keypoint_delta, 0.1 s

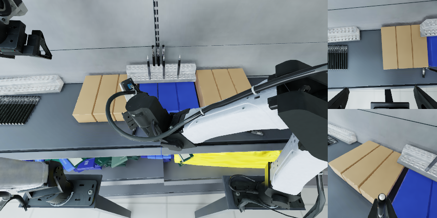R -113 427 339, -53 35 77, 81 -5 58, 10. L -352 254 364, -1 89 46, 100 2 -2, 92. Camera 557, 0 80 59, 100 0 0

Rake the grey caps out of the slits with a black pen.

R509472480509492510494494498 L500500500
